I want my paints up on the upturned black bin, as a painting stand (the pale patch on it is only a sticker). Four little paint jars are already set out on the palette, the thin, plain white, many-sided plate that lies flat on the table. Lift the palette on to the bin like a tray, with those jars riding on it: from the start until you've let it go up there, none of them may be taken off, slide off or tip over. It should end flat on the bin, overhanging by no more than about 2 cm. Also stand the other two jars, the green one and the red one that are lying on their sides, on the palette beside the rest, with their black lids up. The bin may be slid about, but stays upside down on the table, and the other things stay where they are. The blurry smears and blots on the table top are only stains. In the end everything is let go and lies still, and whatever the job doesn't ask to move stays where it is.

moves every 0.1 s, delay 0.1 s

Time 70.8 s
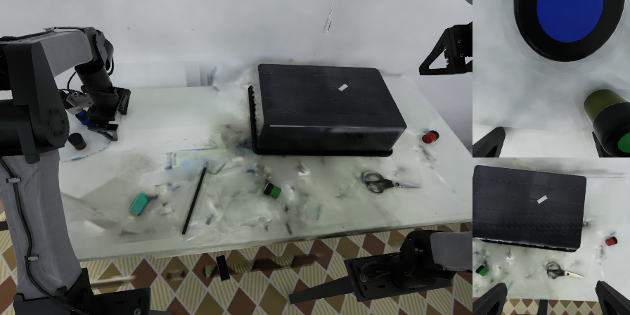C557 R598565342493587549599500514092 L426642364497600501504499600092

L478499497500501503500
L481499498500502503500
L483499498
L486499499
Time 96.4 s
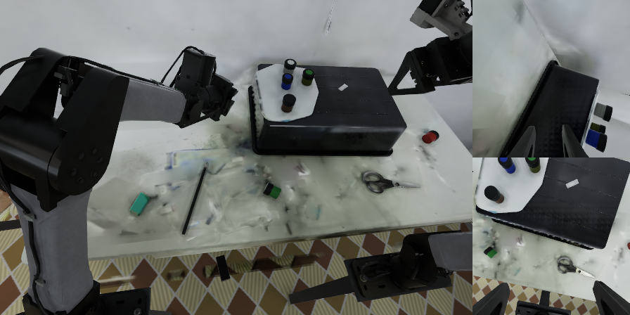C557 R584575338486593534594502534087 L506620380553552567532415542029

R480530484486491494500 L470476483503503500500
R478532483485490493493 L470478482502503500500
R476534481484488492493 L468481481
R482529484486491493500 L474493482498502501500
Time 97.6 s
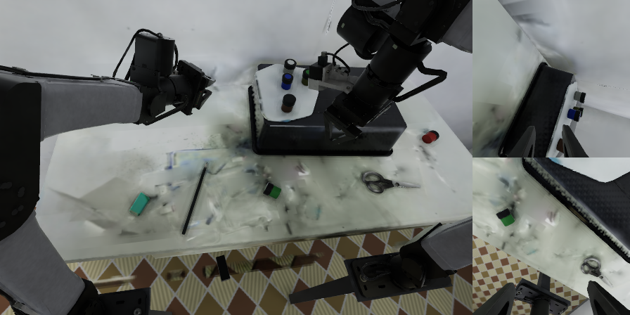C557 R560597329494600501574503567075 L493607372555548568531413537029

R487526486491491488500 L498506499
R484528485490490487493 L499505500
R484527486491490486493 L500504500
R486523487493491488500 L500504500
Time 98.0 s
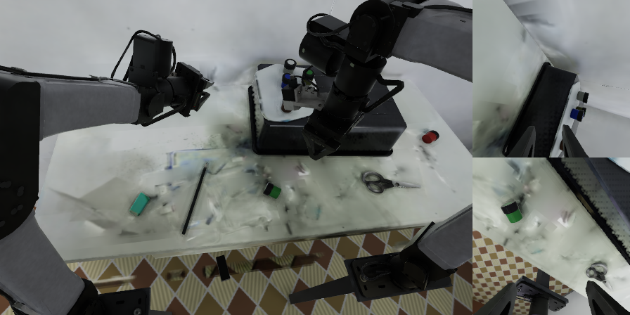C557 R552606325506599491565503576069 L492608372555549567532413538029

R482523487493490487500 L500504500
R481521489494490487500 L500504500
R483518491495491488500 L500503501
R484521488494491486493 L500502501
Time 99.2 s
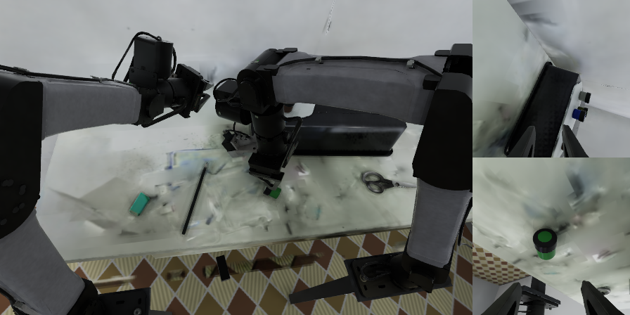C557 R533624318527595485544501590063 L492609372555550567532413539029

R506505493497499491500
R504505493497499492500
R504506493498499492500
R505505493498500492500
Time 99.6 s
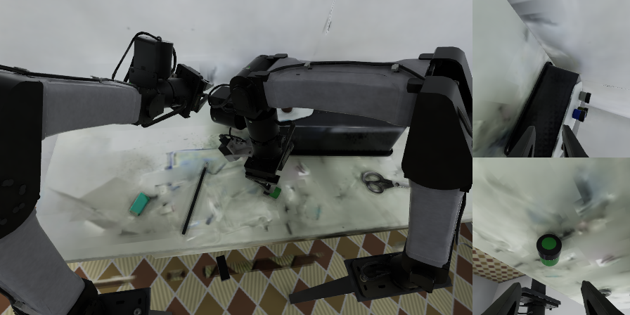C557 R532626317529594484543502590063 L492609372555550567532413539029

R506503494498500492500
R507502496498500493500
R507501496498500493500
R508500496498500493500
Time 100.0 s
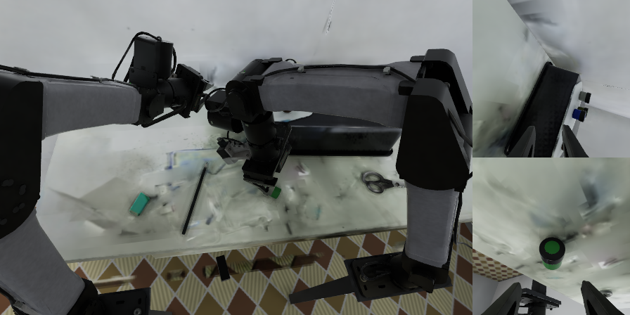C557 R531627317530594484543502590063 L492609372555550567532413539029

R508500496498500493500
R509499495498500493500
R509498495498500494500
R507497496499500496500
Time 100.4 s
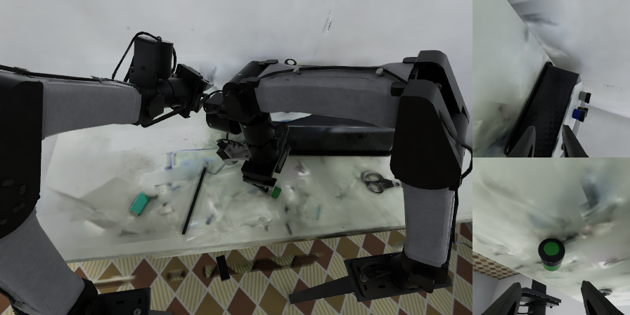C557 R532628316533593483543501590063 L492609372555550567532413539029

R504498498
R502499499
hold
hold
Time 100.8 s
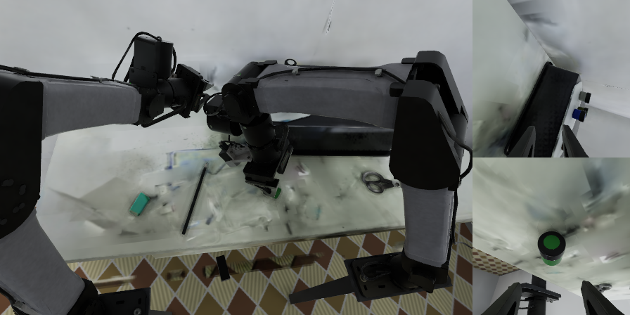C557 R533627316536592483543500590063 L492609372555550567532413539029

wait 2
R499510501499499499500
R499517501
R498522502499498498500
R497522502
R497517503500498500500
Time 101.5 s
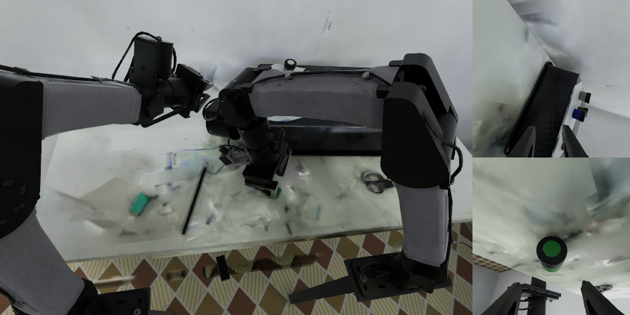C557 R533631316539590481543500590063 L492609372555550567532413539029

R497516502
R498516502
R498517502
R499518501
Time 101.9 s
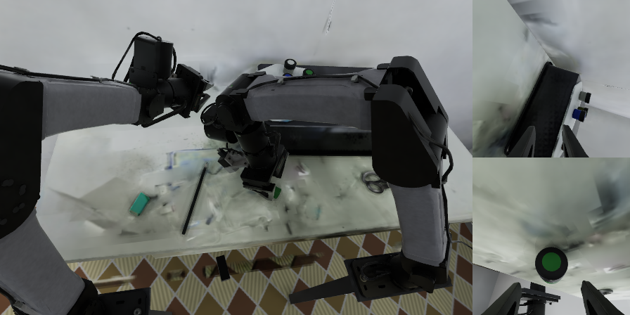C557 R533633316539590482543500590063 L492609372555550567532413539029

R500518500
R501519500
R500516500
R500513500
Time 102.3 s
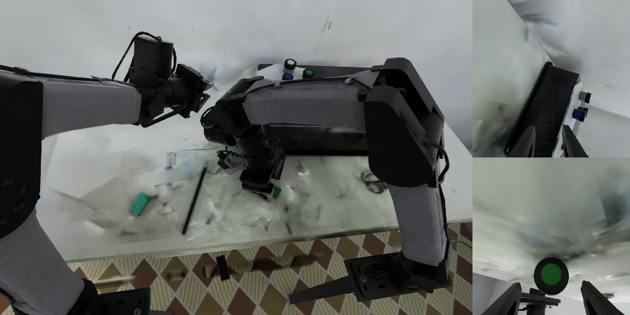C557 R533636316539590482543500590063 L492609372555550567532413539029

R500510500
R501509500
R501509500
R501507500
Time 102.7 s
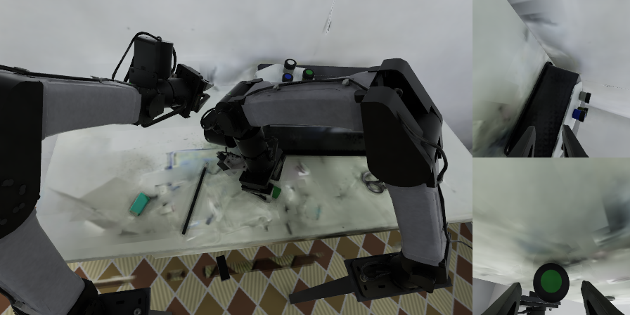C557 R533638316539590482543500590063 L492609372555550567532413539029

R500505500
R500502500
hold
hold
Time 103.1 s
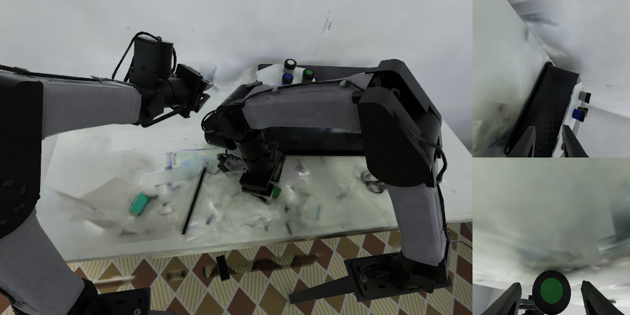C557 R533639316538591482542500591063 L492609372555550567532413539029

hold
hold
R501500500500500500495
R501500500500500500495
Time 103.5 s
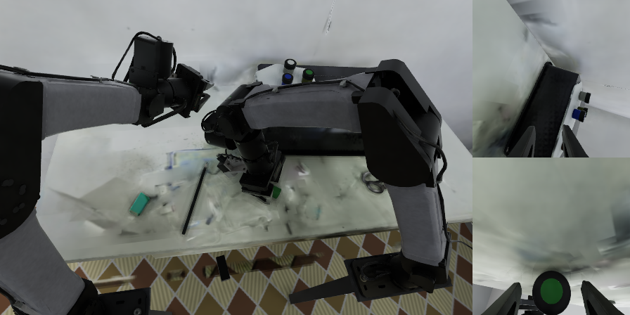C557 R533639316538591482542500591061 L492609372555550567532413538029

R501499500500500500490
R500499501500500500490
R500499501500500500490
R500499501500500500490
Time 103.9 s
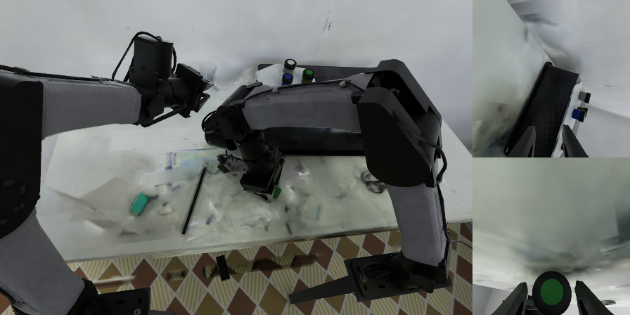C557 R533639316539591482541500591049 L492609372555550567532413538029

R500499501500500500490
R499499501500501500490
R499499501500501500490
R499499500500501500490
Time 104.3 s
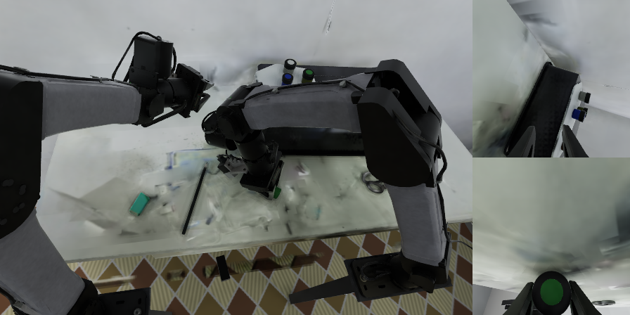C557 R533639316539591482541500591033 L492609372555550567532413538029

R499499500500500500490
R499499500500500500495
R499499501500501500495
R501483500502501503495
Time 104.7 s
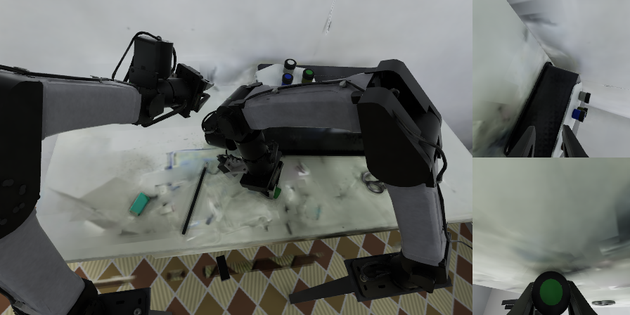C557 R533639316539591482541500591032 L492609372555550567532413538029

R502466498504502506505
R503450498507503513500
R506435498511504519500
R508430498513506523500
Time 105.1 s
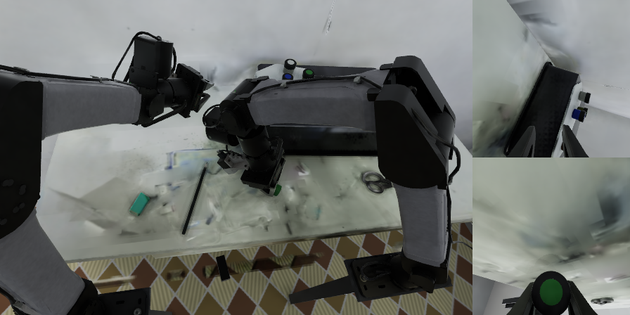C557 R533633316533593486541499591032 L492609372555550567532413538029

R508434500513507524500
R507444503513509524500
R505451505512509524500
R503457510513510525500
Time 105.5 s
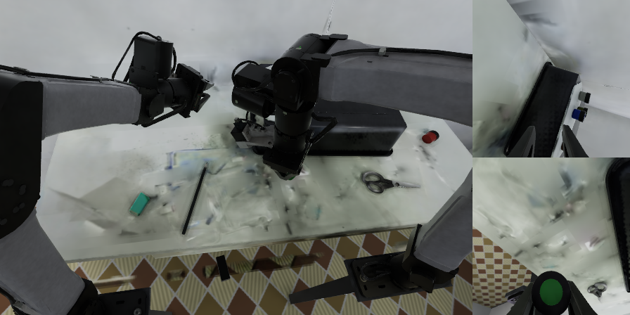C557 R537611317511599500546495589032 L492609372555550567532413538029

R502460515514511527500
R502465520514513527500
R502469524515514527500
R502473529516514527500
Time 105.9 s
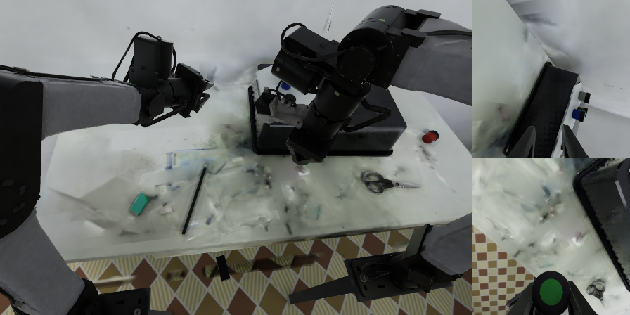C557 R542601321493599512557494582032 L492609372555550567532413538029

R501476533517514527500
R501479538519515527500
R500480543520515527500
R501481547522515526500
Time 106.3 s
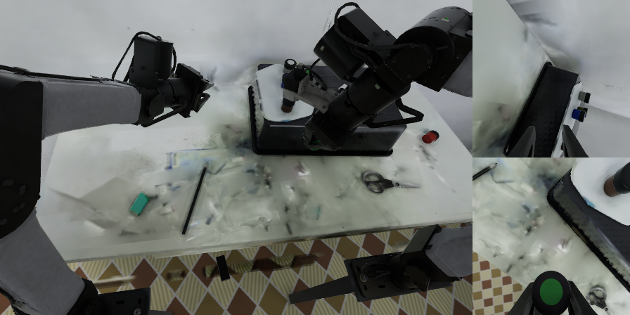C557 R548599329481595526570494571032 L492609372555550567532413538029

R501480551523515526500
R502479553525514526500
R502477555527514525500
R503474557530513525500
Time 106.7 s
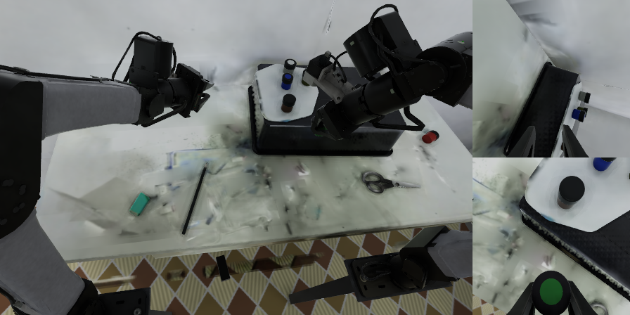C557 R554602340475587542581495558032 L492609372555550567532413538029

R503470559532512524500
R498467547527508521500
R494458544529505520500
R491452542530503520500
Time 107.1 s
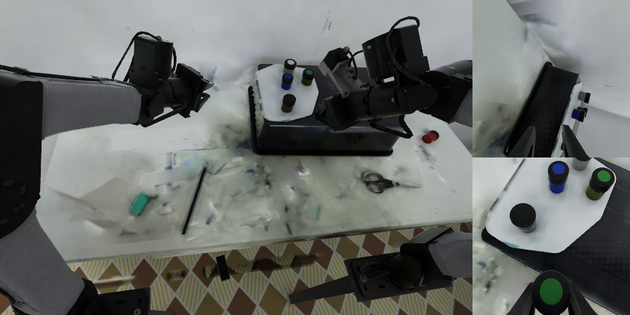C557 R558603351473578557588496548032 L492609372555550567532413538029

R495451543532504520500
R497448544533505520500
R498457548531505518500
R499467552529505516500
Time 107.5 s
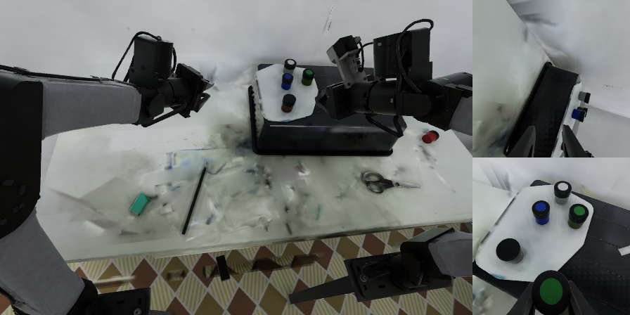C557 R560599362469562573591497541032 L492609372555550567532413538029

R498474544524504513500
R492481539520501511500
R485480538518499511500
R484486537517499510500
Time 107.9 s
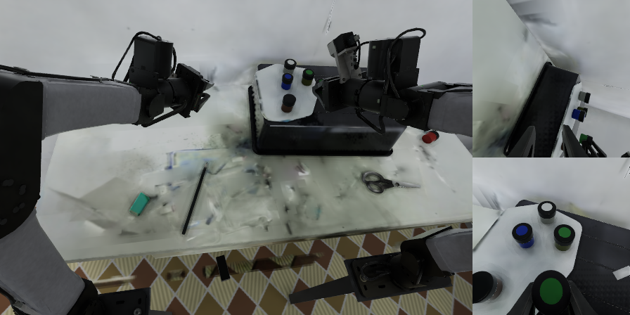C557 R559604372470555578593497538032 L492609372555550567532413538029

R485489533516499509500
R488476526517499509500
R490473519516499509500
R492478512512499508500
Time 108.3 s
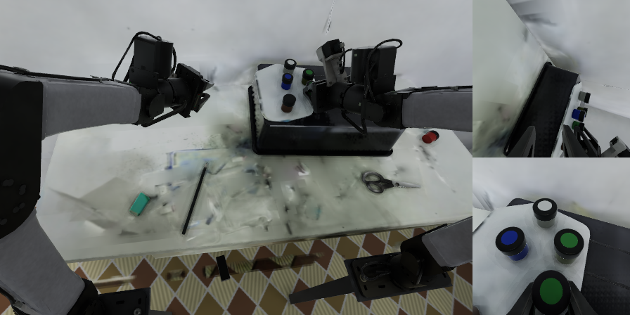C557 R558610377470554579593497538032 L492609372555550567532413538029

R493484509510499507500
R494487507509499506500
R494490505508499506500
R495493503506498505500
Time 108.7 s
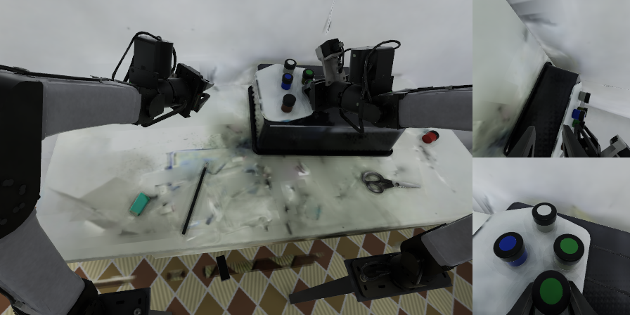C557 R557610379470552580593497537032 L492609372555550567532413538029

R496496502505499505500
R496499501504498505500
R496502500503498504500
R496502499503498504500
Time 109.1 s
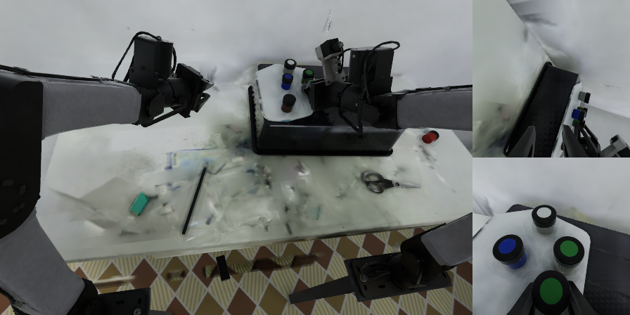C557 R557610379469551580593497537032 L492609372555550567532413538029

R497502498502499504500
R497502498502499504500
R497502498502499504500
R497502498502499504500
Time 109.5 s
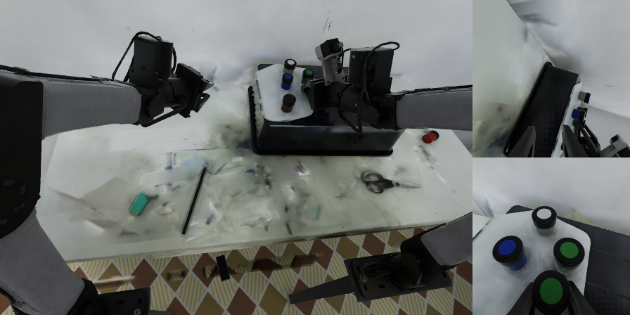C557 R557610379469550581593497537032 L492609372555550567532413538029

R497502498502498504500
R497502498501498503500
R497502498
R498502498
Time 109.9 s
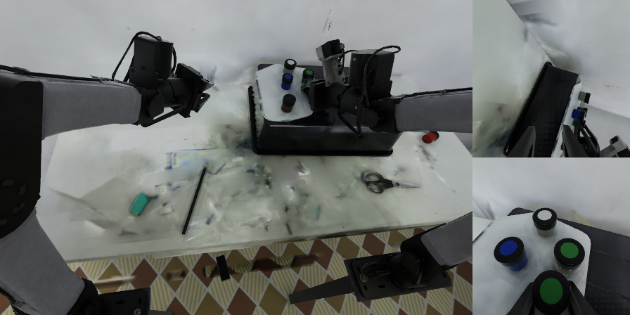C557 R556610379468548582593498538032 L492609372555550567532413538029

R499502498
R499502498
R499502498
R500502499
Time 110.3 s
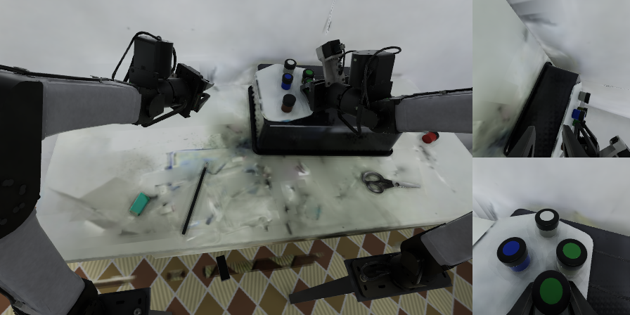C557 R556610379466547581592500538032 L492609372555550567532413538029

R500502499
R500502499
R501502499
R501502499
R500502499
R501502499
R501502499
R501502499
R501502499
R500502499
R501502499
R501502499
R501502499
R501502499499500499517
R501502499499500499517
R500497501501501500511
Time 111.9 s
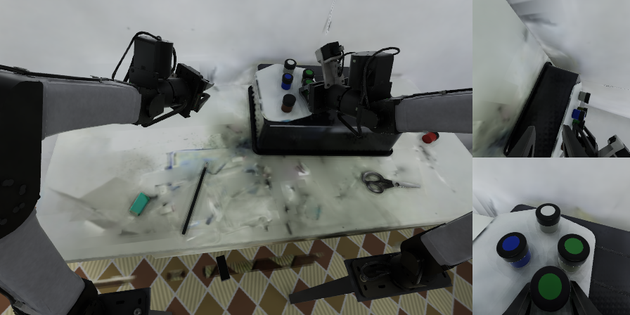C557 R557613378467551579592500539047 L492609372555550567532413538029

R498491504504500501500
R499491504504500501500
R499491504504501501500
R502477496504500501500
R506464488504500501500
R519458484500504501500
R529453484497507501500
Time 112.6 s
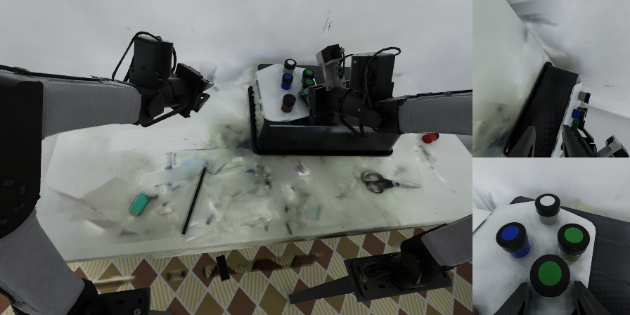C557 R558610374467554578592501539047 L492609372555550567532413538029

R528461492498508502500
R533469498495511502500
R536473501493513503500
R531472504496512503500
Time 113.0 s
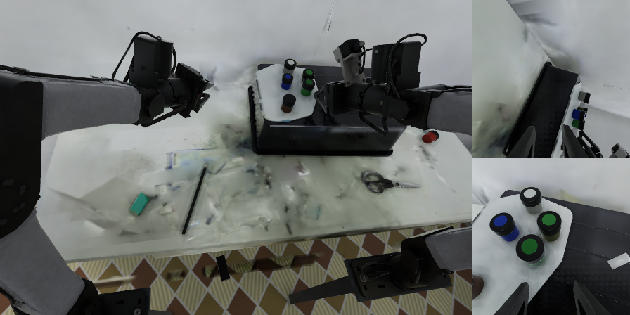C557 R568608370475564573595503530047 L492609372555550567532413538029

R535468504496514504500
R537468503495515504500
R531467505498513504500
R534469504497515504500
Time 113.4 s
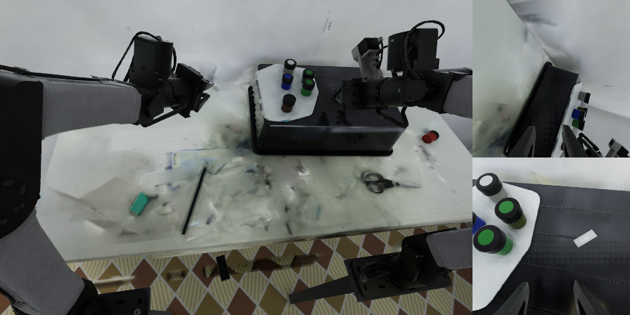C557 R579607369484572567599507516047 L492609372555550567532413538029

R536474502494516504500
R531474504497513503500
R534477505496515503500
R537484502492516503500
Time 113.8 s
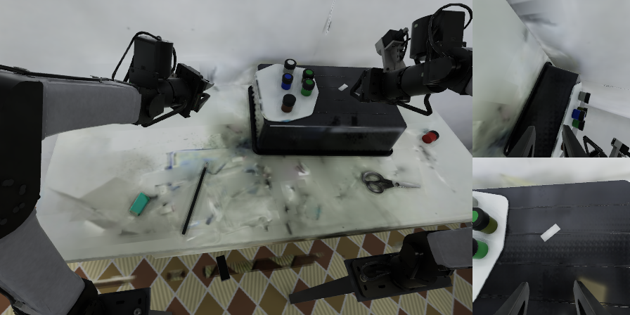C557 R589604368490578562599510503047 L492609372555550567532413538029

R545484503489520504500
R549483502489521504500
R548484500489521505500
R548487497488521505500
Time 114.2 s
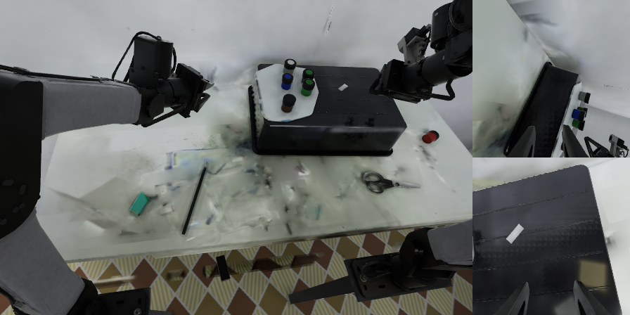C557 R603603367498586551597513481047 L492609372555550567532413538029

R547489496487521505500
R546491496487521506500
R545495495487521506500
R544498494486521506500
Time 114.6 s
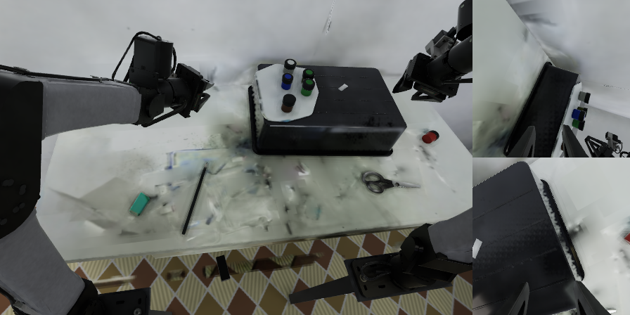C557 R616603367502592538591514462047 L492609372555550567532413538029

R543503493486521506500
R542505493486520507500
R541510492485520507506
R540513493485520507506
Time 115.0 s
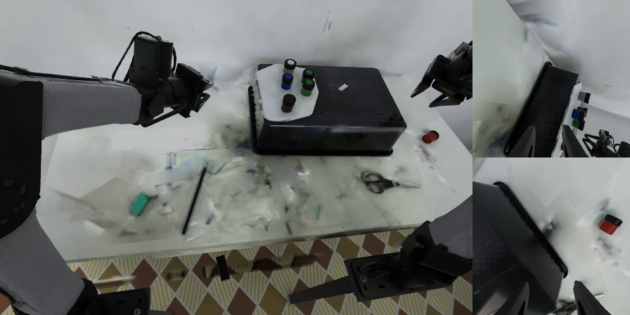C557 R631608365501598521579512440050 L492609372555550567532413538029

R526508494490514505500
R524510493489514505500
R526512492489514505500
R525509496491513504500
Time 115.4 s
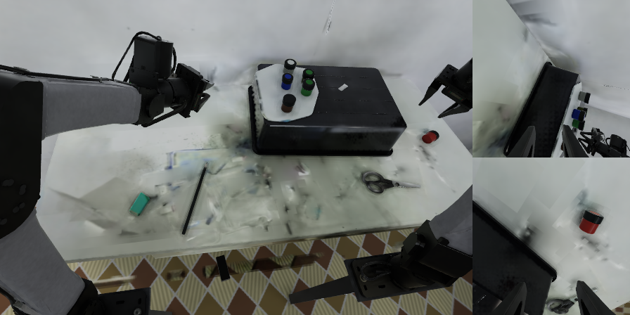C557 R639614364497600508570508429053 L492609372555550567532413538029

R527514493490514505507
R525513492489513505507
R525511495490513505500
R517507493492510504500
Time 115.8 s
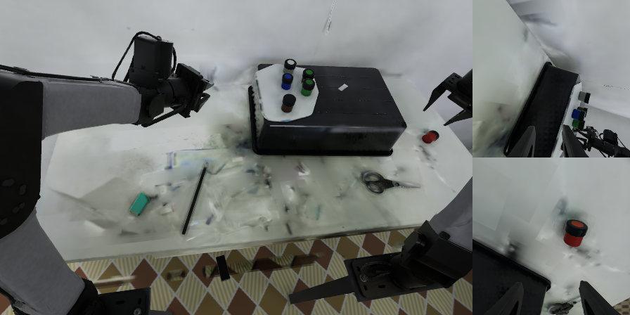C557 R648621364492600499560504420059 L492609372555550567532413538029

R512505491494507503500
R508503492495505502500
R510503496497504501500
R512505497497504501500
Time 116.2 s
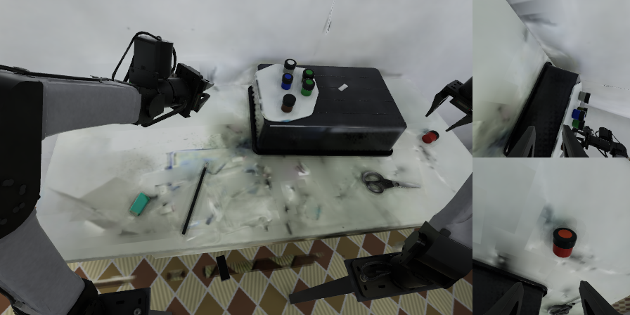C557 R650624362489599494556501417059 L492609372555550567532413538029

R511504496497504501500
R511502496498504500500
R509501496498504500500
R509501496498503500500
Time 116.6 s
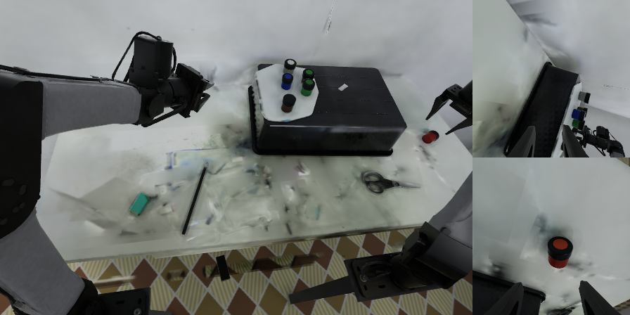C557 R653627362488599492555500416059 L492609372555550567532413538029

R509502497498503500500
R508501497498503500500
R506498497
R505495497
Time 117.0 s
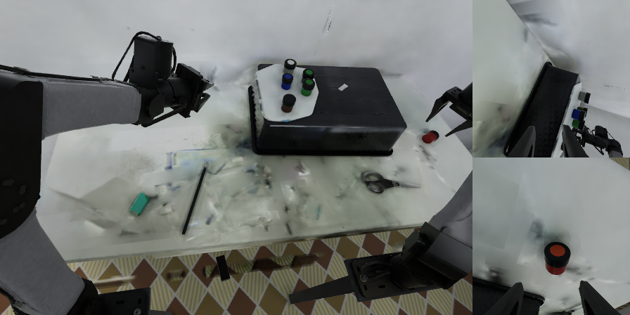C557 R654629362487599492554500416059 L492609372555550567532413538029

R505494497
R505495497
R505495497
R504497496
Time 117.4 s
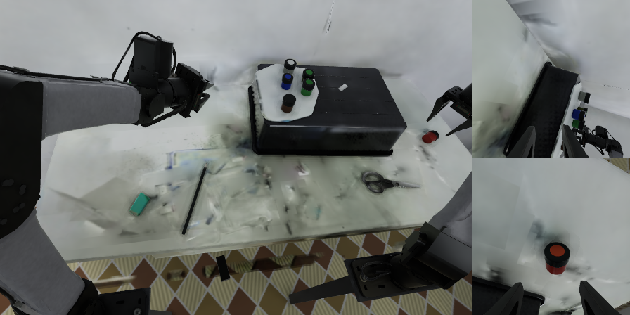C557 R654628362487599492553500415059 L492609372555550567532413538029

R502499496
R500500498
hold
hold
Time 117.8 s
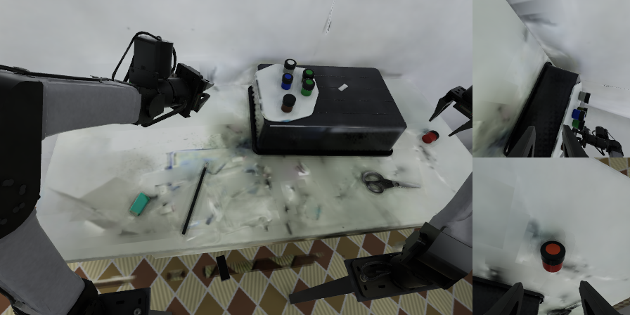C557 R655627361487599491552499415059 L492609372555550567532413538029

hold
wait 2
R501509500499500502500
R501516499498501504500
R501521498497502505500
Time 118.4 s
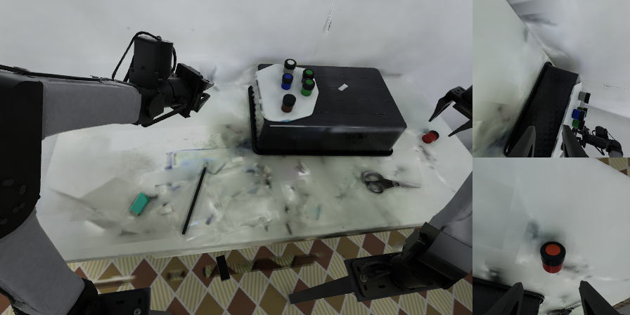C557 R655629361486599490552499415059 L492609372555550567532413538029

R501521497497502506500
R501512498499502504500
R500507500501501503500
R498505501
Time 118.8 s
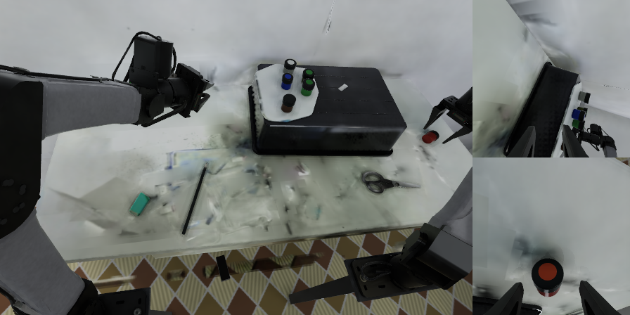C557 R656635360483598486551497414059 L492609372555550567532413538029

R497507501
R497510501
R498513501
R499512502
R499510503
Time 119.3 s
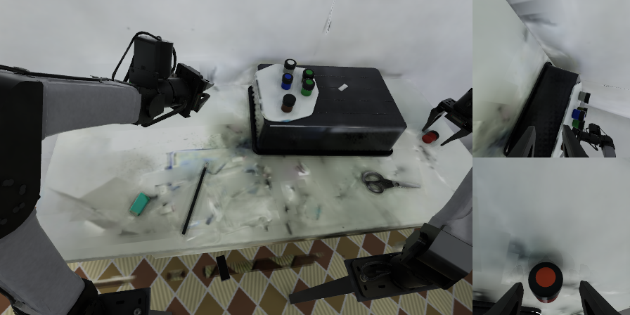C557 R655637360482597486551497414059 L492609372555550567532413538029

R499507503
R499505503
R499504503
R499504503
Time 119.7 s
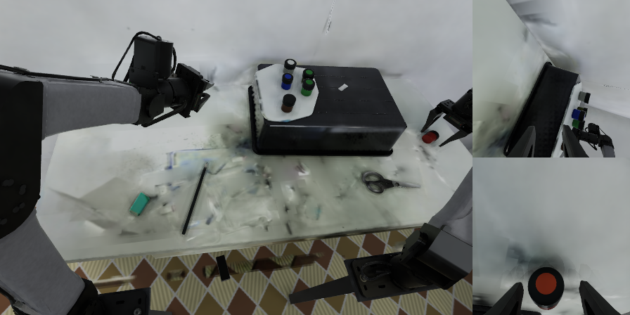C557 R655638360482597486551497414059 L492609372555550567532413538029

R499504503
R499504502
R499502500
hold
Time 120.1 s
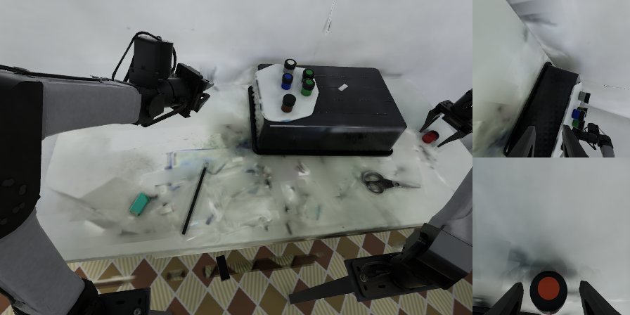C557 R655639360481597487550499413059 L492609372555550567532413538029

hold
R501497501
R501497501
R500497500
